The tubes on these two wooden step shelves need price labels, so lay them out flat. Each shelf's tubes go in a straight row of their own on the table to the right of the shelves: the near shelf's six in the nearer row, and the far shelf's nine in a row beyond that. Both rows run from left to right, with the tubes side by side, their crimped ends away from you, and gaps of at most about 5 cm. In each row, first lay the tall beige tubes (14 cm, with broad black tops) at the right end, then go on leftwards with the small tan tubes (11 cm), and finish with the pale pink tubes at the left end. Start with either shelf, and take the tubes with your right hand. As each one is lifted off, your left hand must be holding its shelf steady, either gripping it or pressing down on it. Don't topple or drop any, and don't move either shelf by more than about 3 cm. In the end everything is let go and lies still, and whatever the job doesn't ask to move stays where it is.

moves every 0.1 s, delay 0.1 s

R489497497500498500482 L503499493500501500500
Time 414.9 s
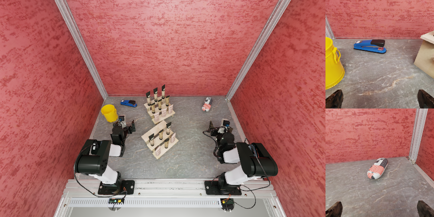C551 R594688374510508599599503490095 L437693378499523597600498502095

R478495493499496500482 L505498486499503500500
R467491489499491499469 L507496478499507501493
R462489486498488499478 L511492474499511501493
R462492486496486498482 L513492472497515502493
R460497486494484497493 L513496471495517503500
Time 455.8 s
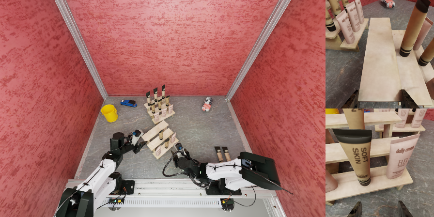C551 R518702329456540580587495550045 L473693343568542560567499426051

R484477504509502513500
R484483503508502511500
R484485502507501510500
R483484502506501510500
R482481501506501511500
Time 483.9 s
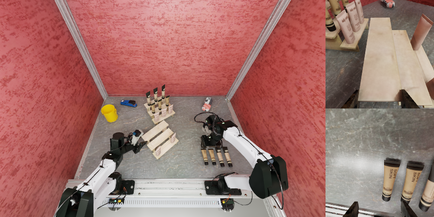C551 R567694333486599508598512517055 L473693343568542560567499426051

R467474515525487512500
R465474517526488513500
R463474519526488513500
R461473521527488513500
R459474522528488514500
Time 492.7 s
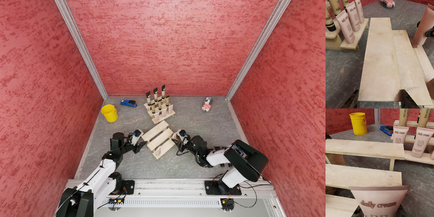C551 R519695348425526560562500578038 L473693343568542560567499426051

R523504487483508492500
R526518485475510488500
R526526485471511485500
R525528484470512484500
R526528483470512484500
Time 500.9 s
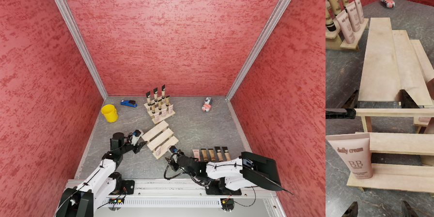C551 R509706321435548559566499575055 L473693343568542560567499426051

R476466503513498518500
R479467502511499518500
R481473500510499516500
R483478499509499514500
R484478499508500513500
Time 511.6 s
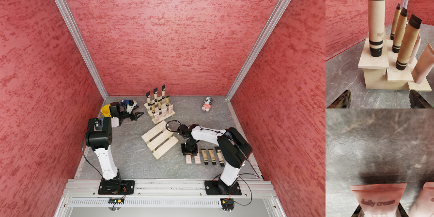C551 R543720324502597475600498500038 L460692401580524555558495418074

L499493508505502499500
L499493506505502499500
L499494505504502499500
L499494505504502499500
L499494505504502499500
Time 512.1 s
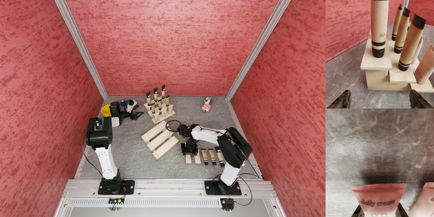C551 R543720324501597476600499500038 L460692403580524555558496418074

L499495504504502499500
L499497502
hold
hold
hold
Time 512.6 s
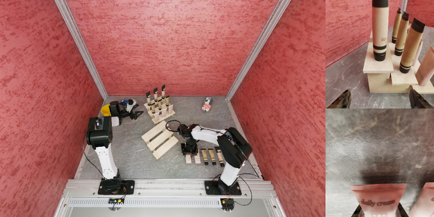C551 R543720324501597476600499500038 L460690404581521554556498417074

hold
hold
hold
R500500500501500500514 L504502505
R500500500501500500508 L508503509500499501500
R500490500 L511504513
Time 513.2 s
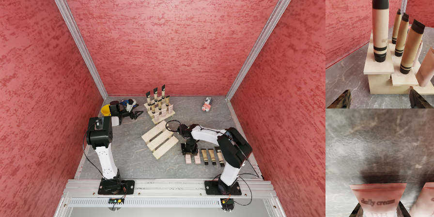C551 R543720324501597476600499500048 L459690405581520554556498417074

R499480500 L513504515501499501500
R499470500503499501500 L514503513
R499463500506498503500 L511503510
R499463505512495505500 L508503507
R498467512516493506500 L506502507501497501500
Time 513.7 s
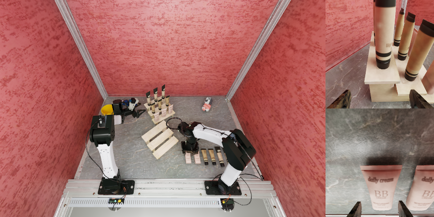C551 R542712325499598479600501500046 L463691408582520553555499416074

R495473520520491507500 L506502506500497501500
R492477525523490507500 L506502506
R489480530525489508500 L506502506
R487481532527488509500 L506502506
R487483534527488509505 L506503506
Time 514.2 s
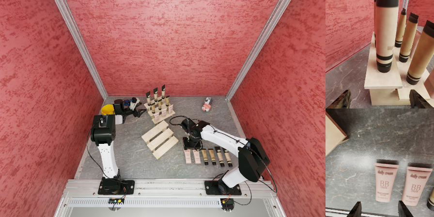C551 R541701333490599504599510512046 L465692410582520554555499417074

R487484534527488509505 L506503506
R485484536528488510500 L507503505500498501494
R484483537529489511500 L507502504501498501494
R484481539530489511500 L508502503501498501492
R483478541531489512500 L507502502500498501495
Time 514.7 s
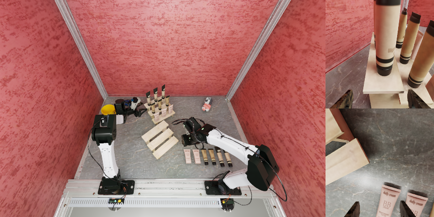C551 R537698342477593528595514529050 L467692411582519554555499417067

R483476544531490512500 L506503502500498501495
R482474544531490513500 L504504502
R481472544532489513500 L503504502
R480471543532489514500 L503504502
R479468542533488514500 L503504502499498502493
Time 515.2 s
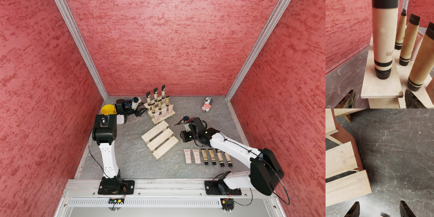C551 R534695354464579549589513544050 L467692411582519555556499417062

R478465541533488515500 L503504501499498501493
R477464541534487515500 L502503501499499501484
R477465540533487515500 L500503500499499501487
R477468539533487515500 L499502500500499501492
R477467537533487515500 L499502500499499500492
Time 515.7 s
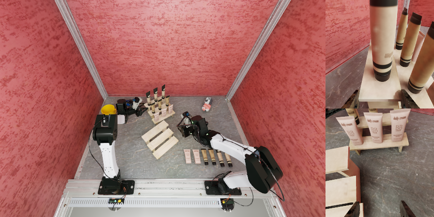C551 R530690368448556564581509558050 L469692411581520555556500417051

R478464535531488514500 L499502499499500500492
R479461534529489513500 L500502499
R480459533524491511500 L499502499
R480457533519493509500 L499502499
R480455534516495508500 L499502499
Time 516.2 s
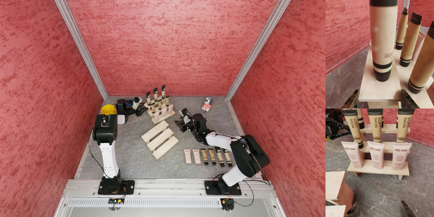C551 R525688379438539568575504566050 L469692411581520555556500417051

R481458533513496506500 L499502500
R484467532509497505500 L499502500
R486474531507498504500 L499502500
R487480529504499503500
R487483528503499502500 L500502499
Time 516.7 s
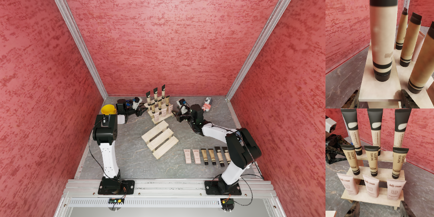C551 R519676393435529570574501568050 L468692411581520555556500417051

R487483529503498502500 L500502499
R488484530503498502500 L500502499
R488485530503498502500
R488486529503499501500
R487486528503498501500
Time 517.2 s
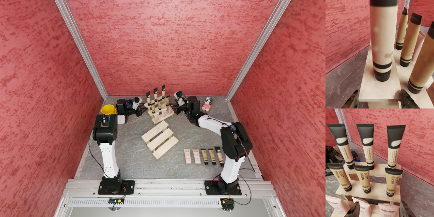C551 R514672405435529570573501568050 L468692411581520555556500417051

R487486529503498502500
R488487530502499502500
R488490529
R491493519
R491494517
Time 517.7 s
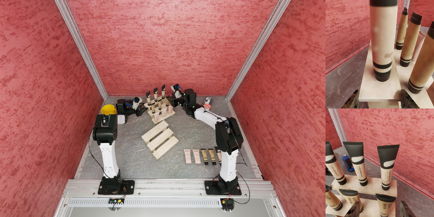C551 R510668416435529570573501568050 L468692411581520555556500417051

R492495516
R491492519503499502500
R493493515503499502500
R494495513503499502500
R494496512503498502500
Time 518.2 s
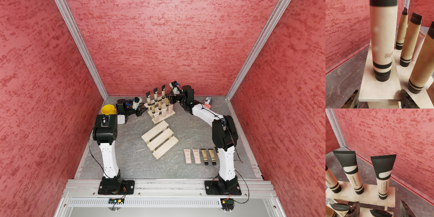C551 R508668421435530570574501568050 L468692411581520555556500417051

R494496512504498502500
R494496512504498502500
R494496511504499502500
R493495510504499502500
R495494508504499502500
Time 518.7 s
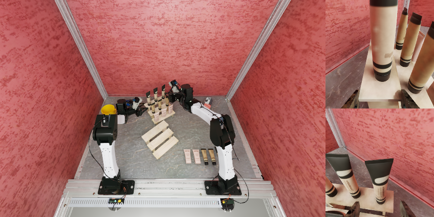C551 R507669425435530570573501568050 L468692411581520555556500417051

R495494506504499502500
R496494504504499502500
R496493504504499502500
R496493504504499502500
R496493504504499502500
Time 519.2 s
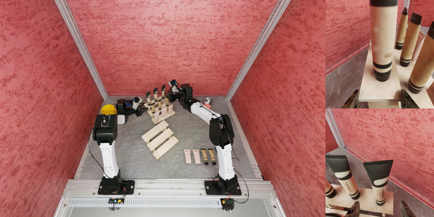C551 R507669425435531569573501568050 L468692411581520555556500417051

R497494504504499502500
R497494502504499502500
R498494502503499502500
R499494501503499502500
R499496500
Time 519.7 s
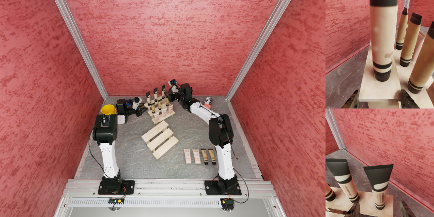C551 R506668426434527570572501569050 L468692411581520555556500417051

hold
R501502500
R501503500
R501504500
R501503500
R501503500
R501503499
R501503499
R501503499
R495505505499497499500
R490508510499494500500
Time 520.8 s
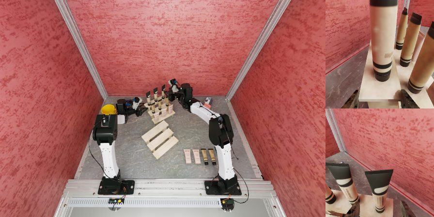C551 R505667426433525570572500569050 L468692411581520555556500417051

R486509515499492500500
R484510515499492499500
R486506510499494499500
R487502506500496499500
R490499502
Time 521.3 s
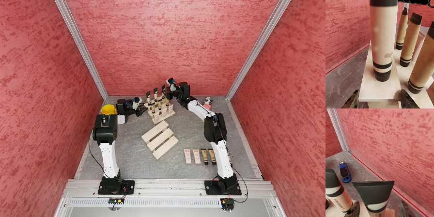C551 R501671433428526565567501574050 L468692411581520555556500417051

R491497501
R493498500
R494499499
R495499499
R496499499
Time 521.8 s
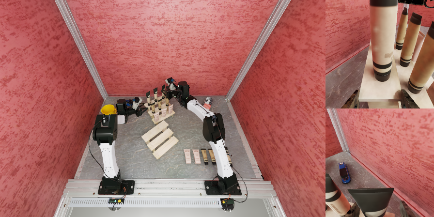C551 R500671434428525565567501574050 L468692411581520555556500417051

R496498499500499499491
R496498499500499499491
R497499499500499500479
R497501499500499500484
R498502498499500500491
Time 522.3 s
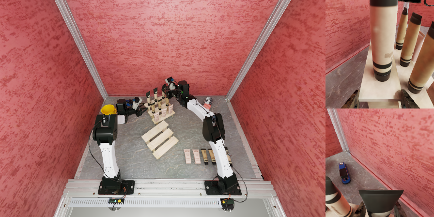C551 R500670434428526564567500575035 L468692411581520555556500417051

R497502498499500500491
R498502499499500500492
R498498498
R498494499
R500488497
R502482496
R503482497
R503483498
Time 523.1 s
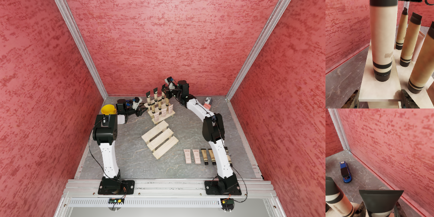C551 R499670434428528564566501575035 L468692411581520555556500417051

R503483498
R503483498
R503483498
R503483498
R503483498
R503483498
R503483498
R503484499
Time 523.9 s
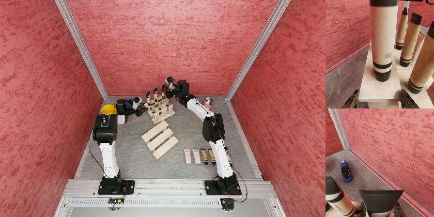C551 R500670433428529563566502575035 L468692411581520555556500417051

R502484500504500501490
R501486501504500502490
R501491501503500501490
R500495501
R500498501
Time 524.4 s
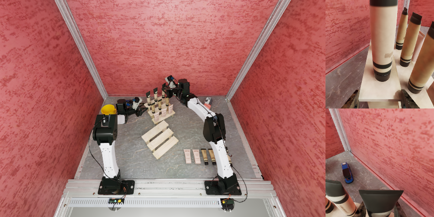C551 R500666433428528563566501575035 L468692411581520555556500417051

hold
hold
hold
R500502500
R500503500
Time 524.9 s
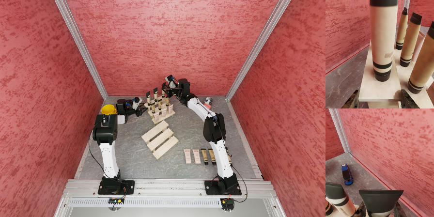C551 R500665433428526564566500575035 L468692411581520555556500417051

R500503500
R500503500
R500503500
R500503500
R509500506
R518496513
R531496513
R543499513
R549516506495501498490
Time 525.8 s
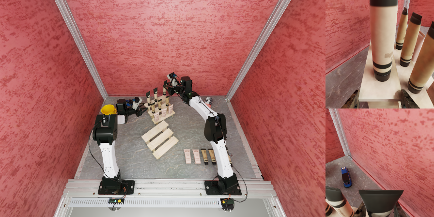C551 R506661436427523564566500575034 L468692411581520555556500417051

R547517497493501497490
R542510489492501496490
R539503486491502495490
R538504483489503494490
R540511482486504493490
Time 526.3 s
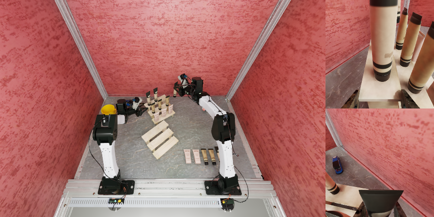C551 R524665435431532565569503572034 L468692411581520555556500417051

R543521481483505492490
R544528480480505492490
R544532478479505491490
R543533476479505491490
R543532474479505491490
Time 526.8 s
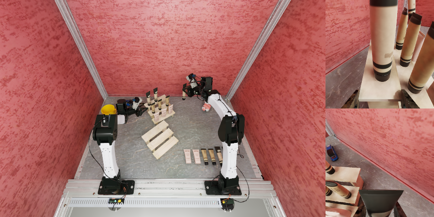C551 R540666430439547564575507566034 L468692411581520555556500417051

R543530473479506491490
R544530472480506491490
R544529471480506491490
R544529471480506491490
R543529470479506491490
